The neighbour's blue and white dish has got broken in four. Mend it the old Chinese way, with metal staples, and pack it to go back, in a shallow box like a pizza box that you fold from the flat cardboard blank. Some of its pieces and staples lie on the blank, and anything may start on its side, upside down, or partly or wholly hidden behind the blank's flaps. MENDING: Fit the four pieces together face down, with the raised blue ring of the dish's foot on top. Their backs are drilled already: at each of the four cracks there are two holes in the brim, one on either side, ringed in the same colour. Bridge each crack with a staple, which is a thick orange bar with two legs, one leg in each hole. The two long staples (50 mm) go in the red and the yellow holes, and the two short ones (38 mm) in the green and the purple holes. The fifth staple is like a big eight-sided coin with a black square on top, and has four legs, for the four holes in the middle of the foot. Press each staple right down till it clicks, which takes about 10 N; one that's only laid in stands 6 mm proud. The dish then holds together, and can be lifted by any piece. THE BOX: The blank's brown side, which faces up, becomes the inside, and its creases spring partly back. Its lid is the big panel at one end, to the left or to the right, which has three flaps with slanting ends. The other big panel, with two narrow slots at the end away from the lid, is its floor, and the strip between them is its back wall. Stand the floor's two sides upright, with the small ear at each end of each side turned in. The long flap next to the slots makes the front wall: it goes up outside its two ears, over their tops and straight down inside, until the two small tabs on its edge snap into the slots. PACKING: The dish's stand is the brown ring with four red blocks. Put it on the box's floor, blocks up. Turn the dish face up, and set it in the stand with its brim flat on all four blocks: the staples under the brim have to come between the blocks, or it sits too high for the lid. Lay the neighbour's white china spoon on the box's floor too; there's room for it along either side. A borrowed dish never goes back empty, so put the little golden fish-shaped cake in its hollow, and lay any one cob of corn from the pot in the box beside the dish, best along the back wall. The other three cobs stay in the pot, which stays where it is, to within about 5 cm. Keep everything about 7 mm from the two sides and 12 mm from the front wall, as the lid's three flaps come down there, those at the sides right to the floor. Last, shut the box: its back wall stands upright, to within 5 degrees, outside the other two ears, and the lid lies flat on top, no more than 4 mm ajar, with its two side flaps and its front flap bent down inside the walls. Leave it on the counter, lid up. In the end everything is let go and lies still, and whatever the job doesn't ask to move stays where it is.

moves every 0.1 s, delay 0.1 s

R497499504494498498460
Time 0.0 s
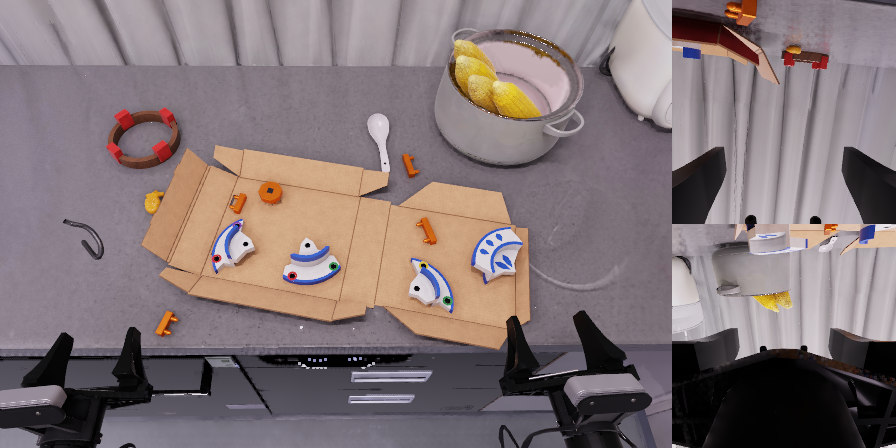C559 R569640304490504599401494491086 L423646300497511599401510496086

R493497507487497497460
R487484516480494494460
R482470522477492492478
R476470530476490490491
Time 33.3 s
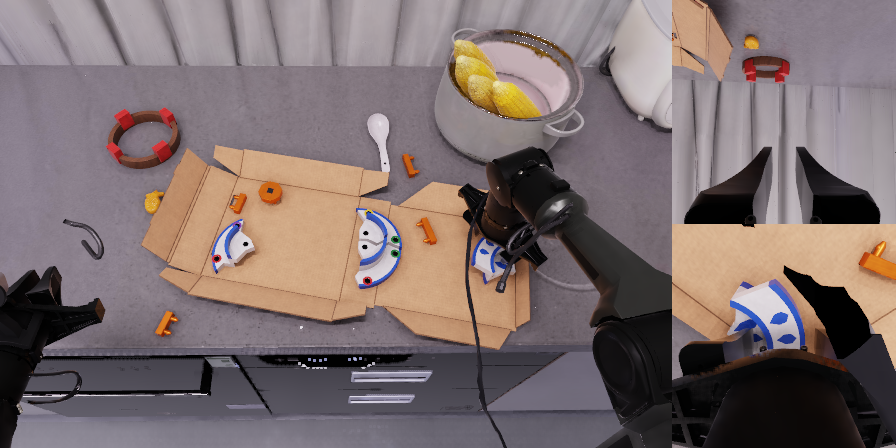C559 R567667344517598511443500582058 L413624312482540590402500481017

R500498502
R500498502
R500498502
hold
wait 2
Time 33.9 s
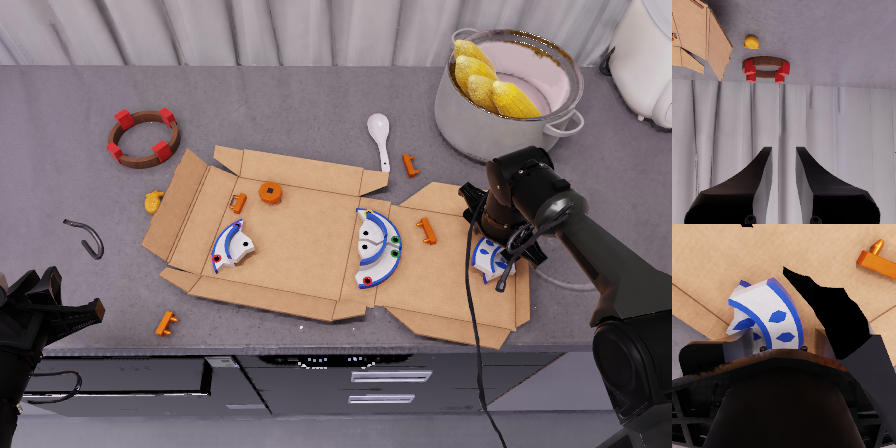C559 R567666344517598512443500583058 L413624312482540590402500481017

hold
R500500500500500500460
R500500500500499500460
R500500500500499500460
R500500500500500500467
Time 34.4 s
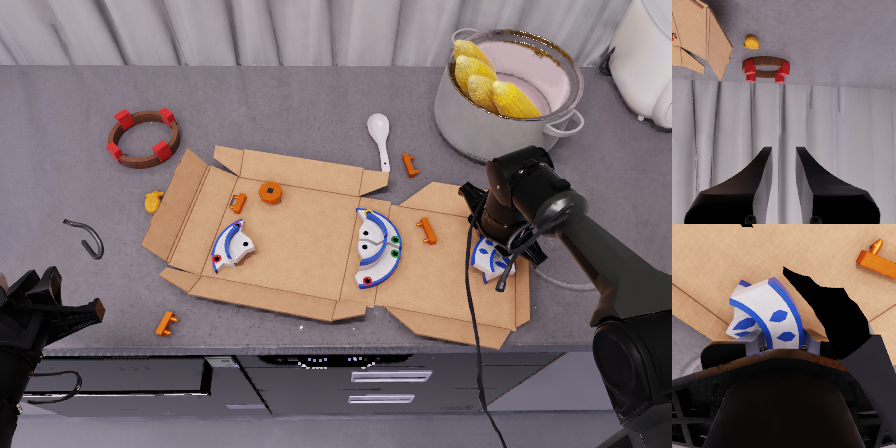C559 R567666344517598512443500583035 L413624312482540590402500481017

R500500500500500500467
R500500499500500500467
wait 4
R500493500 L507498506498500492505
R500486500 L514497513496501483505
R495476511506495501490 L528507519488501471500
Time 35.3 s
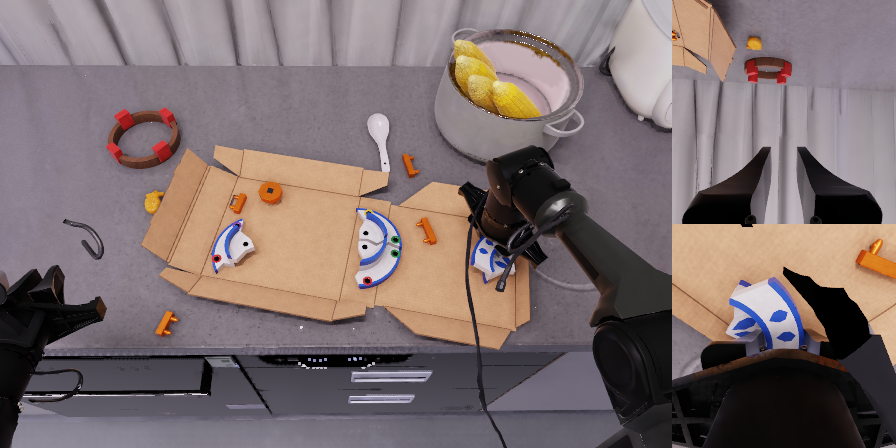C559 R567665345517598513443499582035 L414625313485542589402506481021

R490469522511489501490 L539519522482502463500
R483467538520481501490 L549527521477502459500
R478467551528474500490 L554528519475503457500
R474464557533470498490 L560522516474503457500
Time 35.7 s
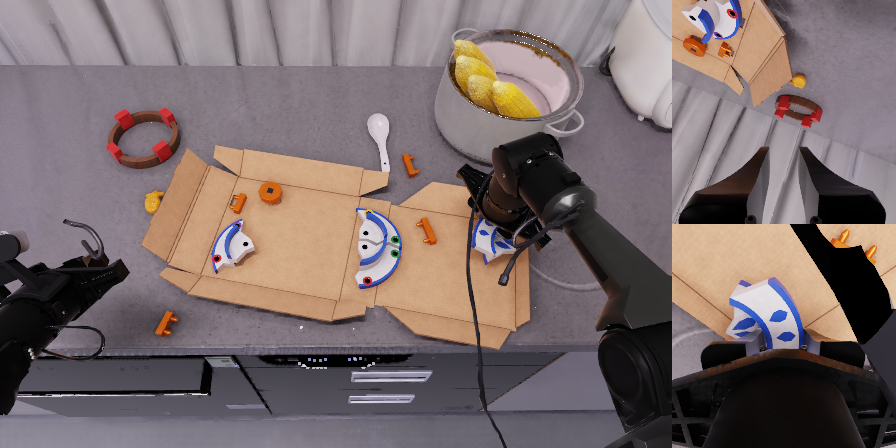C559 R565658352514596526434489574035 L425631320504560580409536478021

R473459558536469496490 L564518514473503457500
R473455553537470493490 L568512511472503457500
R472450549539471491490 L570508508471503457500
R468443543540472490490 L572500506471503456500
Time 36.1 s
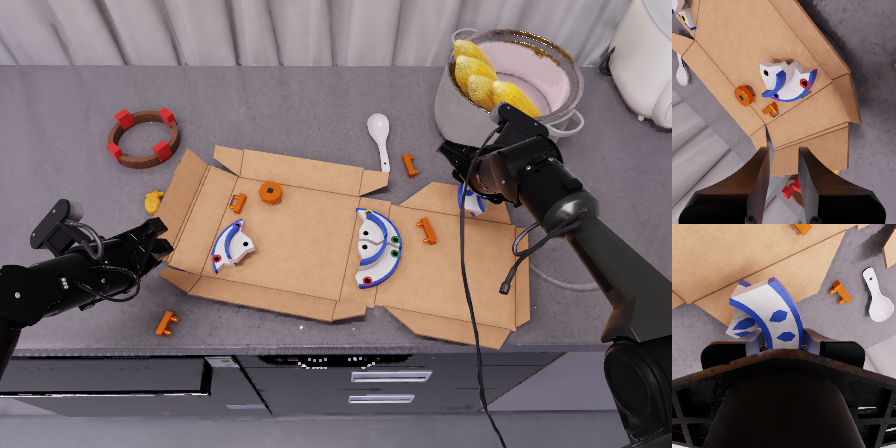C559 R557649368503581559414472543035 L442640328535573559432563463021

R465436538542472490490 L574495504470503456500
R458433528542471490490 L574487504469504455500
R453430520543470490490 L574481503469505454500
R444432506542467492490 L571473504469505453500
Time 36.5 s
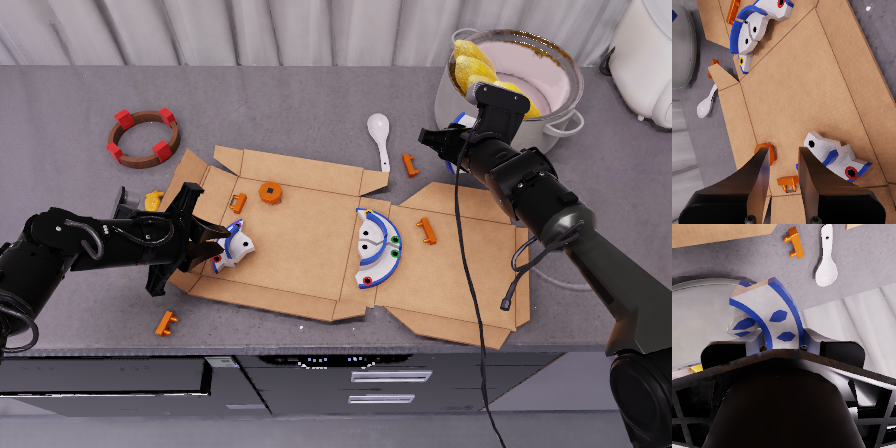C559 R548636379490555583403475505035 L462644335563567540462571440021

R438434495541465493490 L570467504469505451500
R430442479537462495490 L560468498471505455500
R426449467534460497490 L550470492473505459500
R425462454527458499490 L534468485483506470500
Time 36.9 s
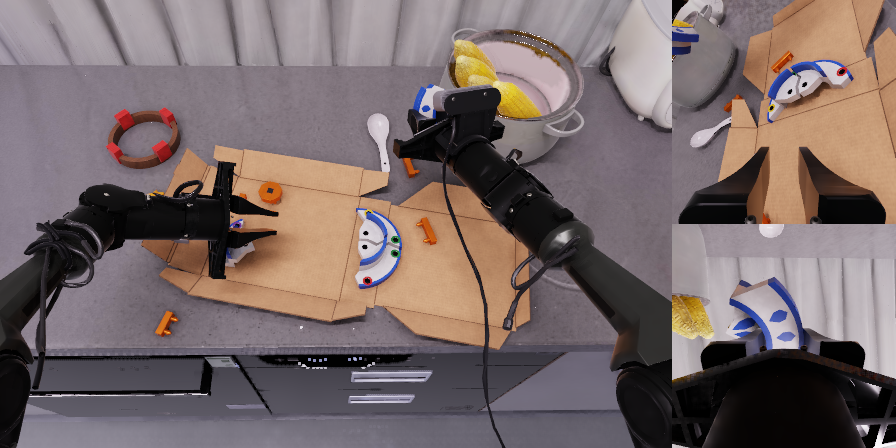C559 R532624378463527589407492464035 L479647343584548525492557418021

R427472444521457501490 L522462482492507478500
R435486435513458502490 L515458480499508483500
R441495430507458503490 L513457479500508484500
R452505427500461503490 L513458478500509485500
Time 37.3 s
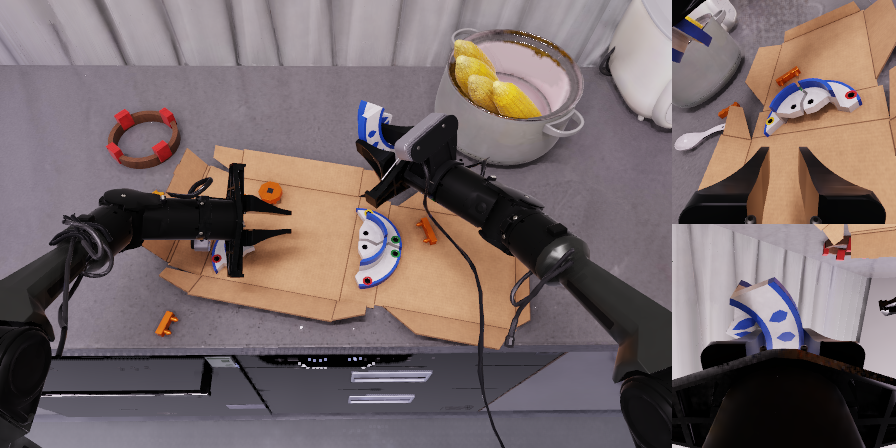C559 R508623359424517563438510422035 L482649345588542523500549413021

R459512426495463503490 L513458478500509485500
R471513436492470503490 L512461479501509486500
R479511448490476504490 L509469481501508489500
R489500470492487506490 L507478483500507492500
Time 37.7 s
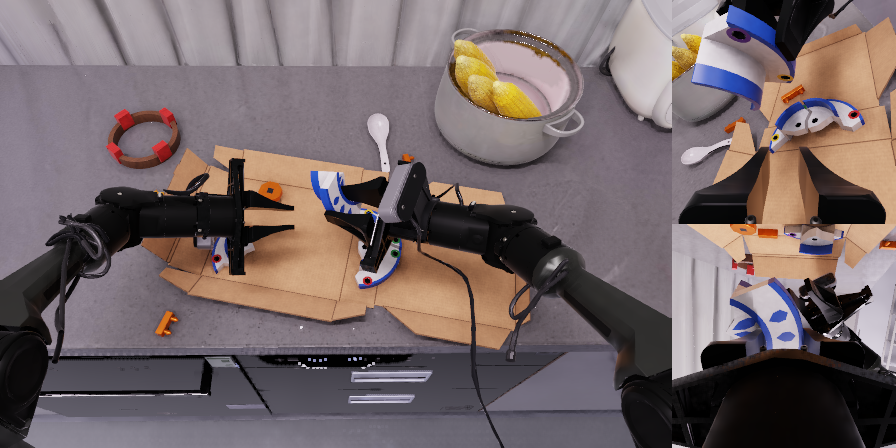C559 R499632339409525533468508406035 L484643343591536522502549413021

R494491487495495508490 L505487486500506495500
R496486498496500509490 L503493490499505497500
R496484501497501510490 L502497494499503498500
R496484502497501510490 L501499497
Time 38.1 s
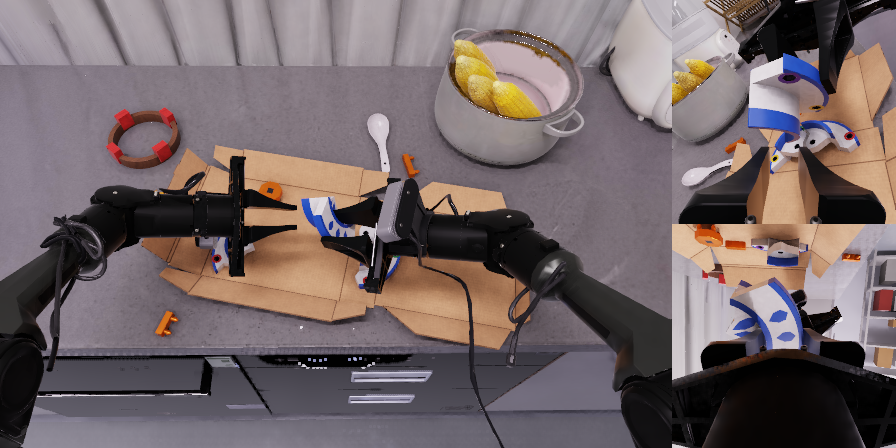C559 R498634333407528524476505403035 L486639340594531517500549413021

R496483502497501510490
R496483502497501510490
R497485503497502509490
R498488504498502507490
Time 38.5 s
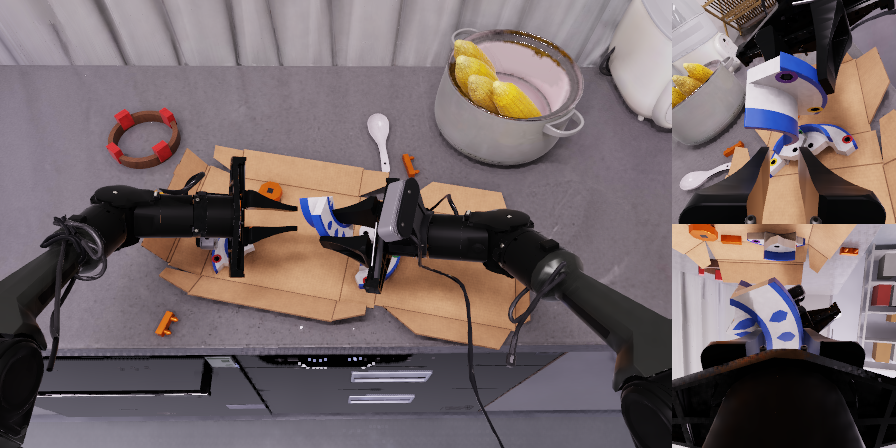C559 R497633333406525523477504403035 L486638339594530516499549413021

R499492504498502504490
R500496502
R500498502
hold
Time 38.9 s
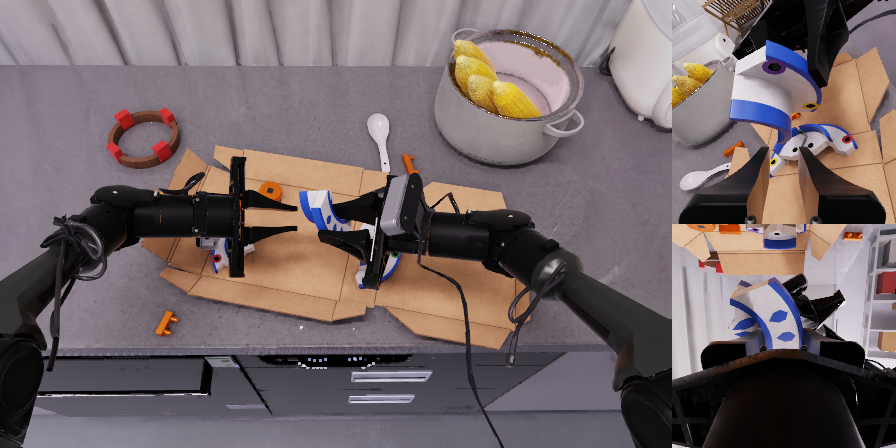C559 R497631334405522524475500403035 L486638339594530516499549413021

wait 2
L504501501
L507501502501501500500
L513503503
L516505504
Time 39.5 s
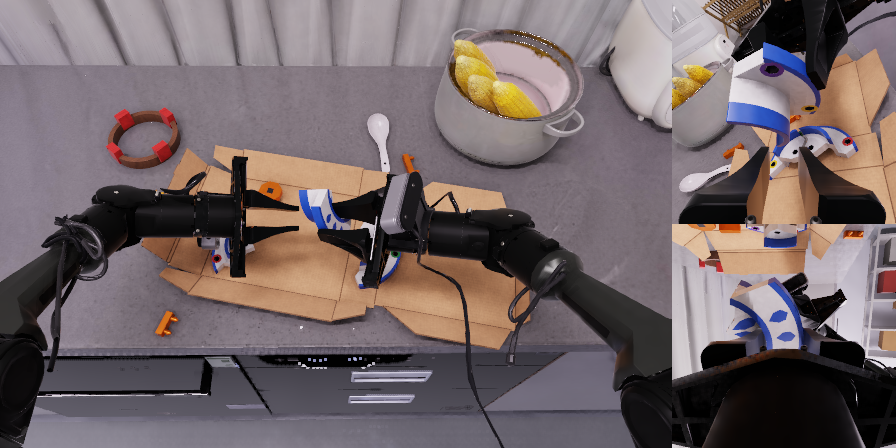C559 R497630334405521524475500403035 L487638339594529516499549413021

L516508504
L510507504
L508507505
L508507505501500501500
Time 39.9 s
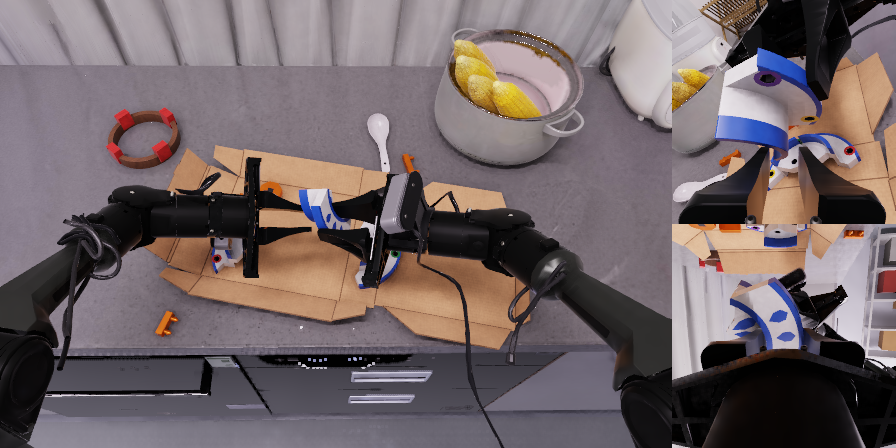C559 R497630334405521524475500403035 L491639339594529515499549413021

L509507504
L509507504
L508506503500500501500
L507506503
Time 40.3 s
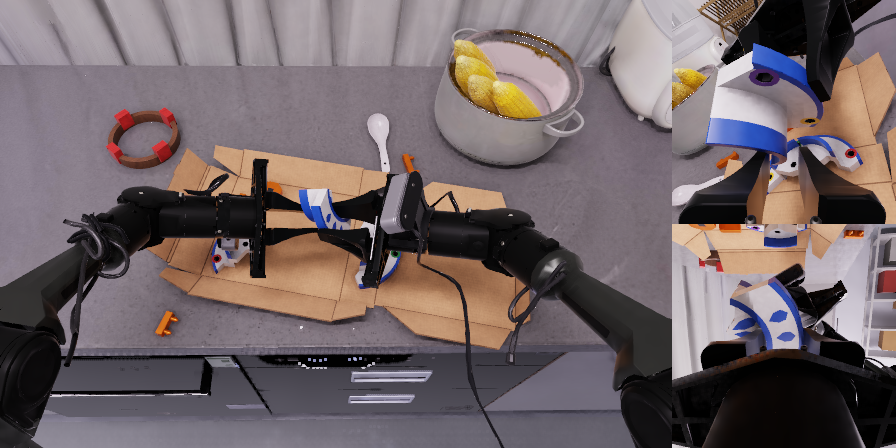C559 R497630334405521524475500403035 L493640340595529514498548412021

L505505503
L503504503
L502504503
L502503503
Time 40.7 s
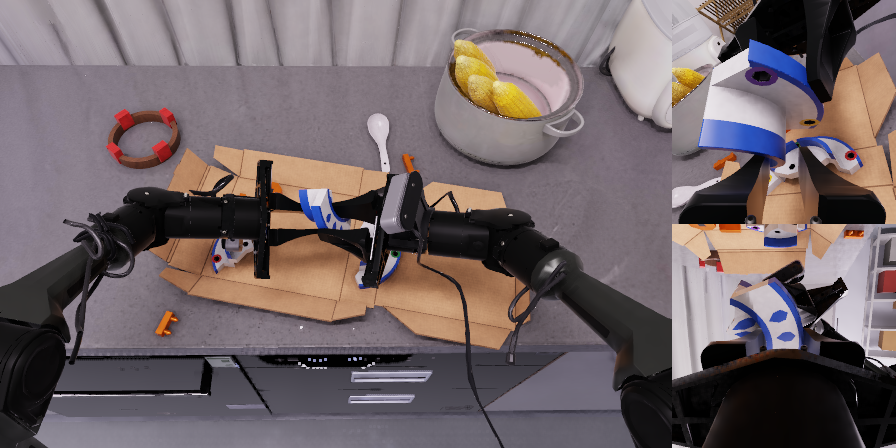C559 R497630334405521524475500403035 L495641340595529514498548412021

L502503503
L501502502
hold
hold
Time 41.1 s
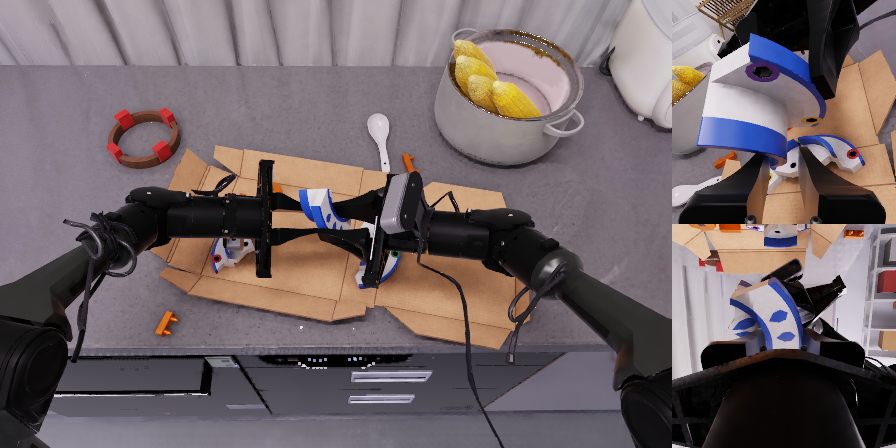C559 R497630334405521524475500403035 L495642340594530515498548412021

hold
L500500500500500500479
L500500500500500500479
L500500500500500500492
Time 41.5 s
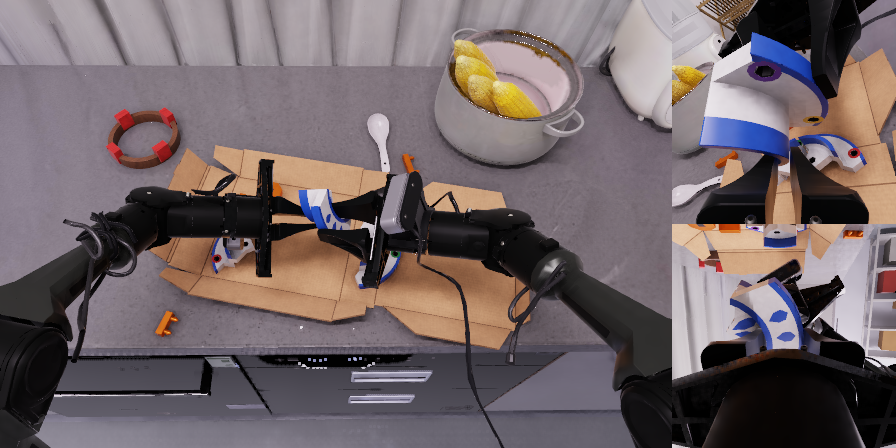C559 R497630334405522524475500403035 L495642341594530515498549413008

L500501499499500500494
L500501499499500500494
L500501499499500500494
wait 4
R500500500501500500514
R500500500501500500510
R500500500501500500508
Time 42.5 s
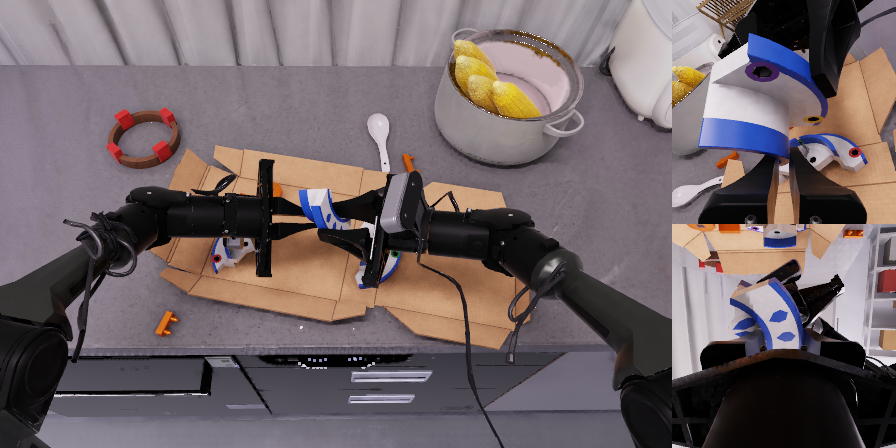C559 R497630334405522524475500403040 L495642341594530515498549413007

hold
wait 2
R500501499
R501501499
R509499497
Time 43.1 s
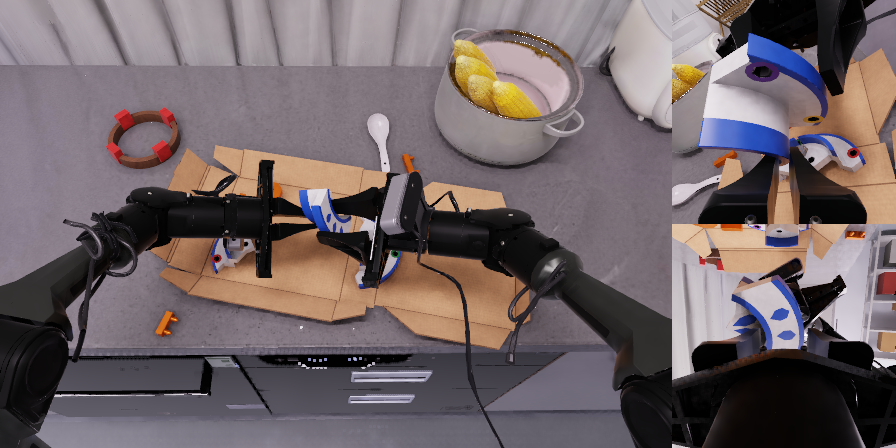C559 R497630334405521525475502403044 L495642341594530515499548412007

R518498494
R529492495501503501500 L500498501502500500494
R534488497503505501500 L501496502503500500494
R540478513509516501500 L504492507517505504494
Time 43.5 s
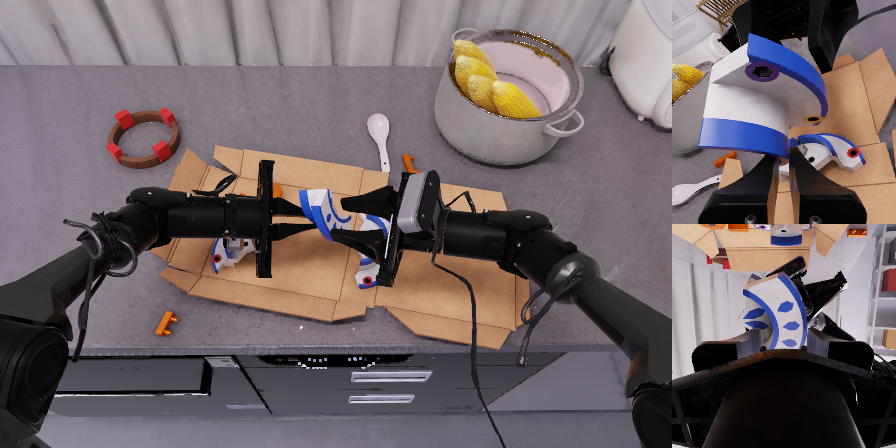C559 R503628334406520528472501404044 L495642341594530515498548412007

R544469528514525501500 L506488513530510508494
R553464536516533501500 L508491517542516513494
R562463540517539501500 L508497517548519516494
R571467534513541500500 L507502517550520518494
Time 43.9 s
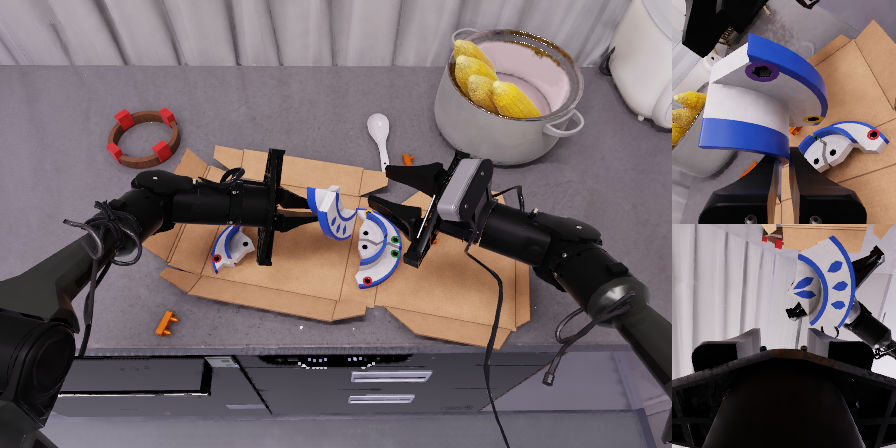C559 R517617342416511554448514416044 L497640344593534512482572433007

R576470528511541500500 L506502519551521518494
R581477517507541500500 L506501522552521517494
R583482508504540499500 L505499524553521517494
R584491496499539499500 L504498526553522517494
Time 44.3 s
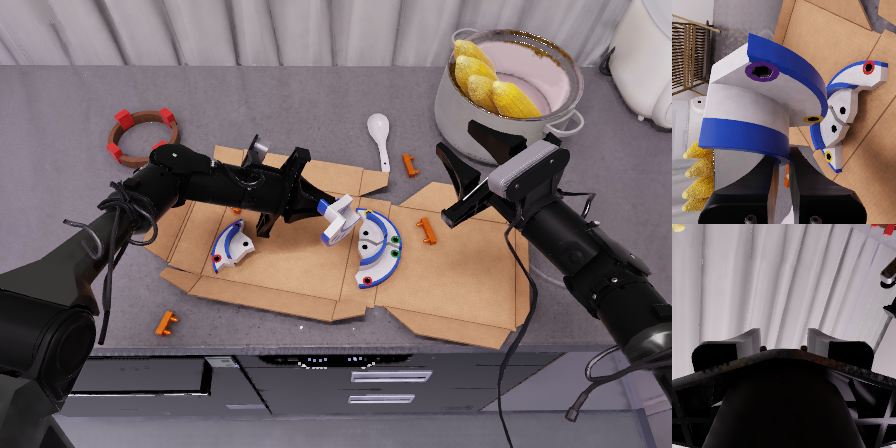C559 R542605350450501586416521451044 L500641348588546508455588486007

R582497488496537499500 L504496528553522517494
R578508477492535501500 L503495529552522516494
R574516469489533502500 L502493530551521516494
R563528459485528503500 L502492530549520515494
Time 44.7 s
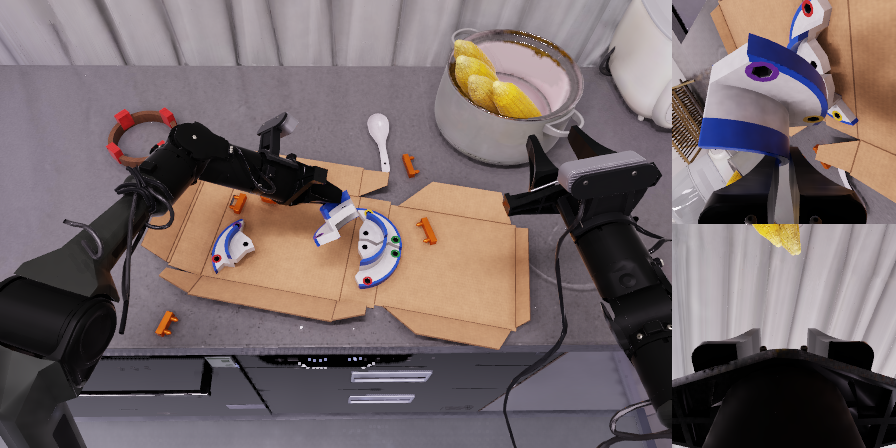C559 R573603344496505600401515496044 L502643354581558509446567551007

R553535453482525505500 L501490530546518515494
R535544447480518507500 L501489529542516513494
R522549444478513508500 L500488528538514511494
R506546453481505507500 L500487527533511509494
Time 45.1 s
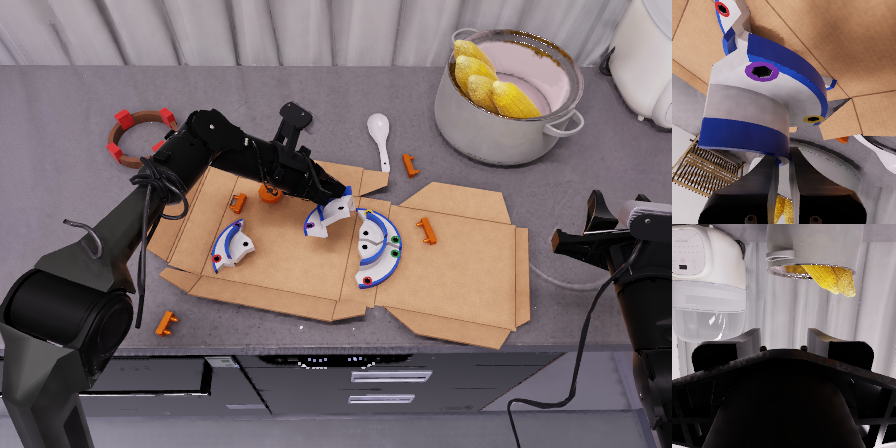C559 R586613327518523595402503518044 L503645357575565512455537581007

R495541462483499505500 L499486526530509508494
R495525481490497500500 L499486524525506506494
R501512494494498496500 L499486522522504505494
R506505503497500494500 L499486520518501503494
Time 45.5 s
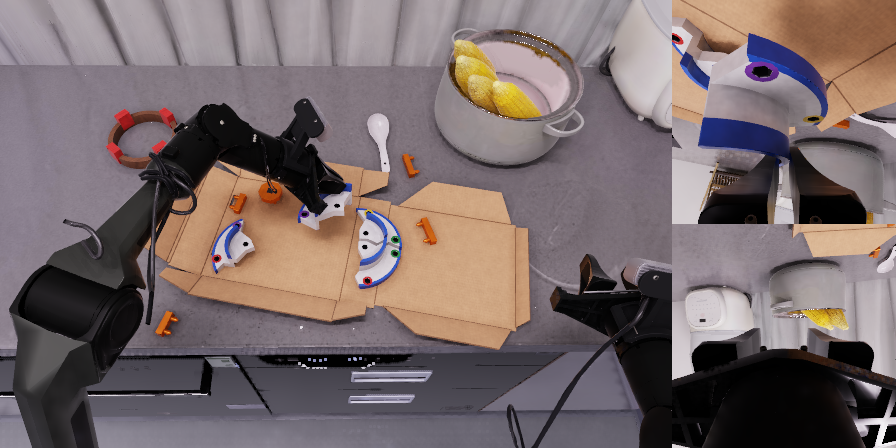C559 R584624314515539591402494519044 L503646360571569514467514593007

R508502505498501494500 L499486518514499501494
R508501506498501494500 L499485517512497499494
R508501506498501493500 L499484517511495498494
R507501505498500494500 L499493517510495498494
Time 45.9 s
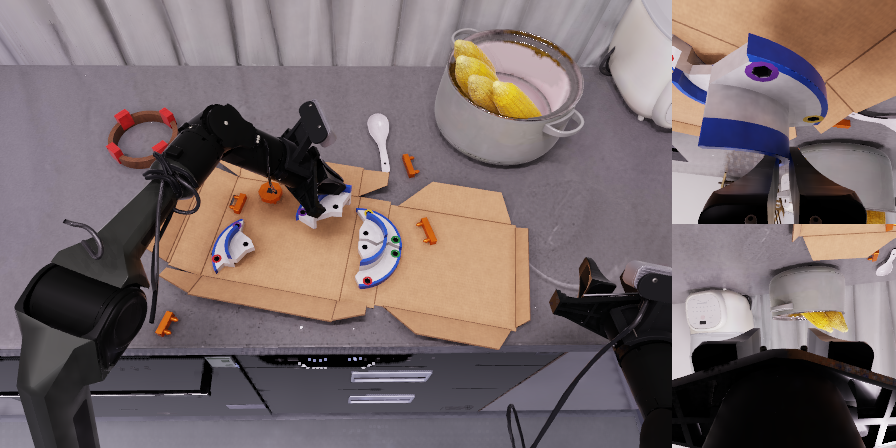C559 R584625313516540590402495519044 L503647360570570515472508596007

R505499505500500496500 L499504517509494498494
R503498503 L499516517509494498494
R501498502 L499524518509494498494
L499522518509495498494
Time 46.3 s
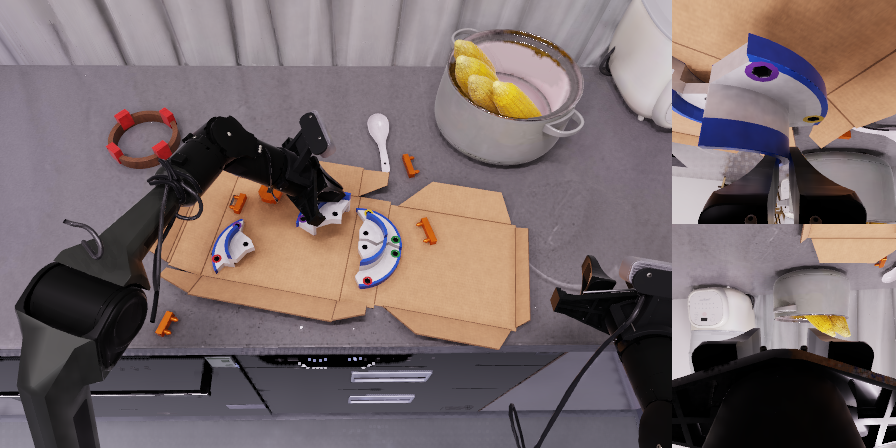C559 R585625315517540590402500519044 L503656360570570515472508596007

L499518518509495498494
L499504518509495499494
L498494518509495499494
L498488516508495499494
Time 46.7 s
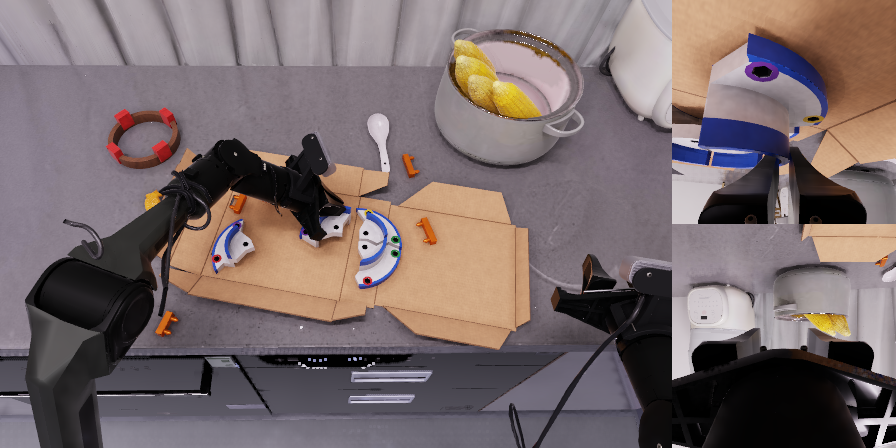C559 R585625315517539590402500519044 L503663360570569516472507596007

L497488515508495499494
L497488515508495499494
L497488515508495500494
L497489513506495500494
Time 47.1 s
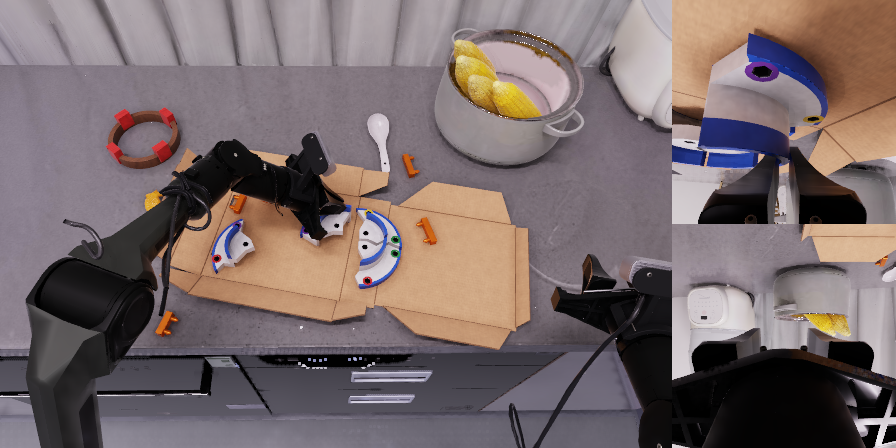C559 R585625315517539590402500519044 L503663362570569518471505595007

L498489509505497500494
L498490505503499500494
L499492502
L499495502
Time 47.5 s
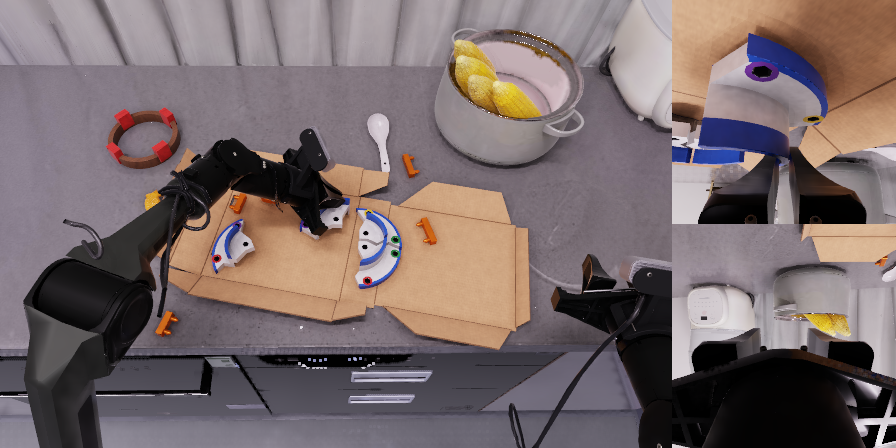C559 R585625315517540590402500519044 L503662364570568523468501595007

L500496501
L500498501
hold
hold
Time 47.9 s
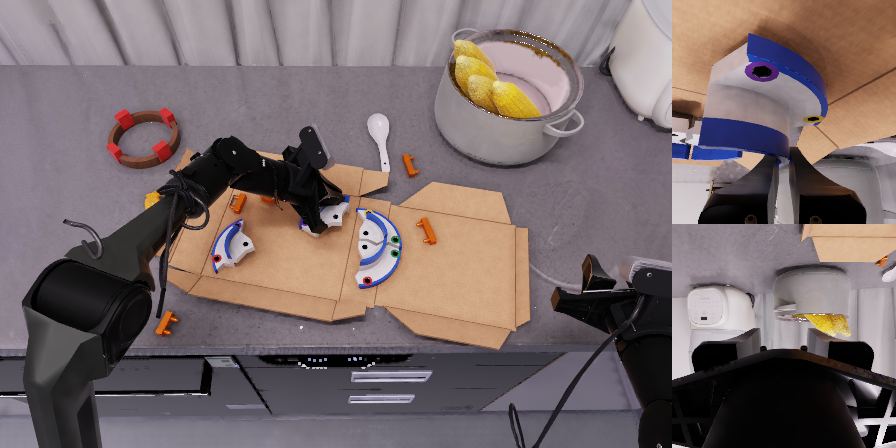C559 R585625315517540590402500519044 L503661364570568523468500595007

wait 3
L501502498
L502504496499502500494
L505506492
L508508488498503500494
L511508486
L512506486
L511504488
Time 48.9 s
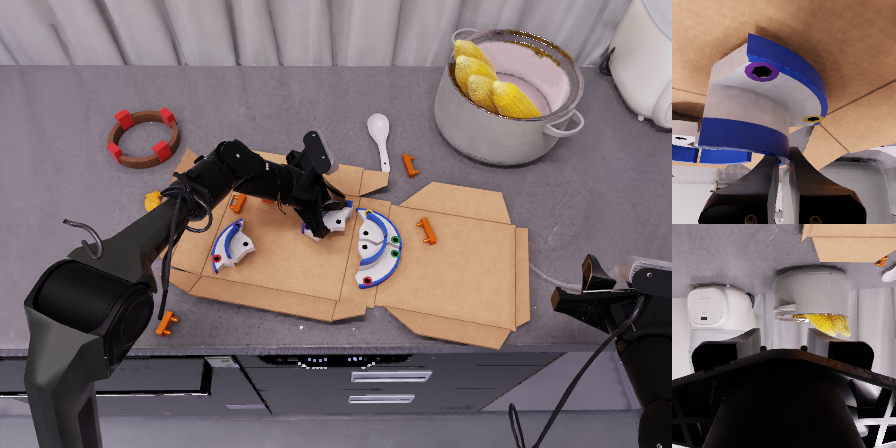C559 R585625315517540590402500519044 L505662361570569520470502595007

L507502492
L507502494
L508503494
L507503495
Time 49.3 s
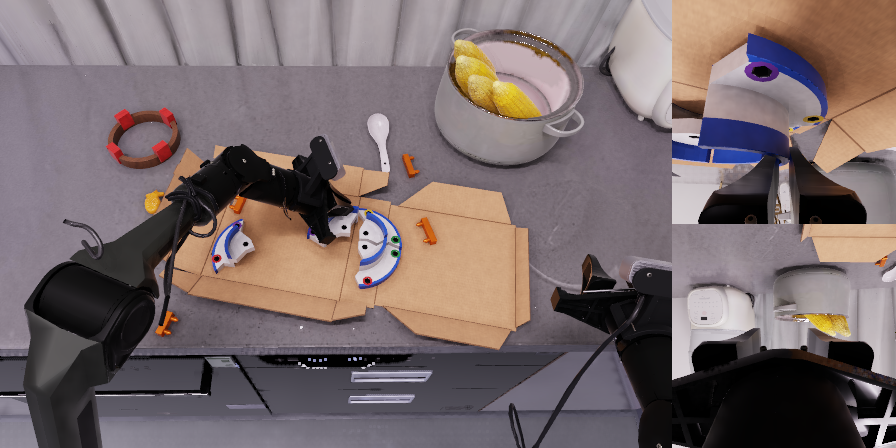C559 R585625315517540590402500519044 L507662359570568520471502596007

L507503495
L506503495
L505503496
L504503497
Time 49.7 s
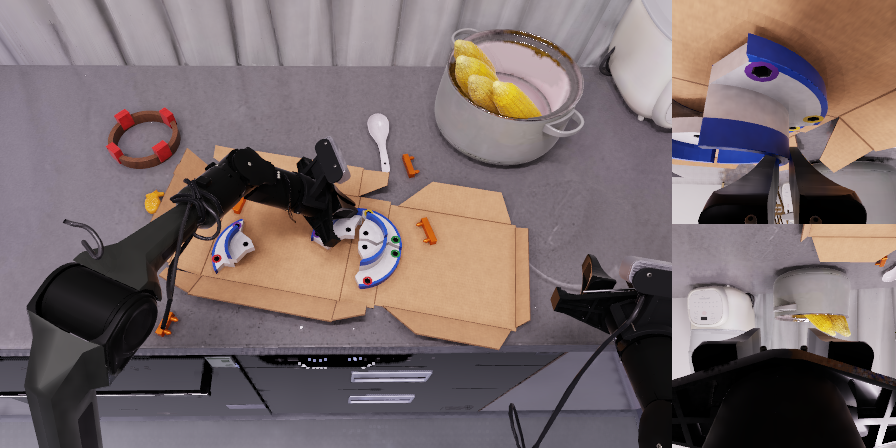C559 R585625315517540590402500519044 L508662358570568520471501596007

L503503498
L502503498
L502503498
L502503498
L501502499
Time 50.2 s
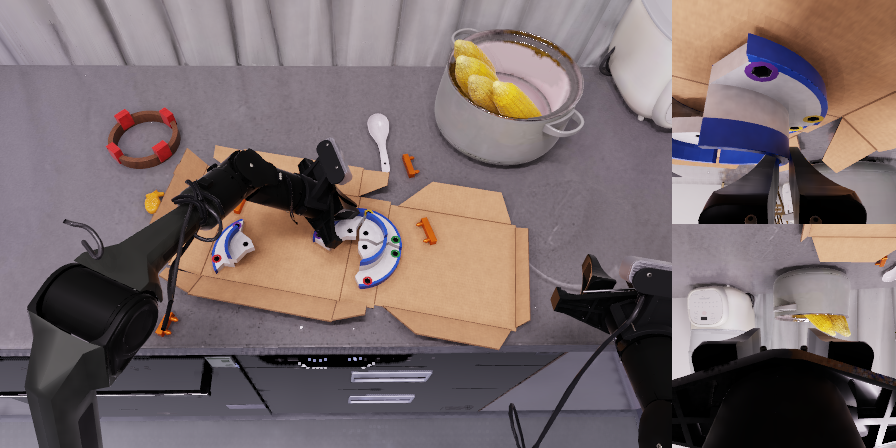C559 R585625315517540590402500519044 L509663358570568520471501596007

hold
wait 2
L500501499
L501501499
L502501499
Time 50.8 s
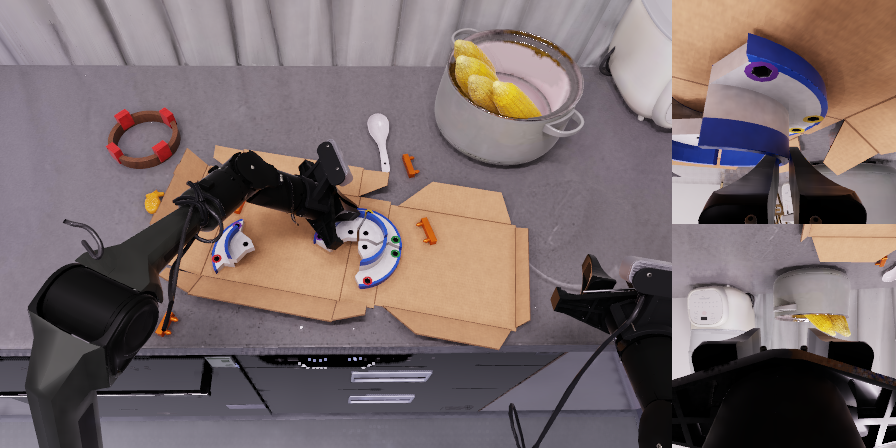C559 R585625315517540590402500519044 L509663358570568520471502596007

L502501500
L501502500
L500503500
L500503500
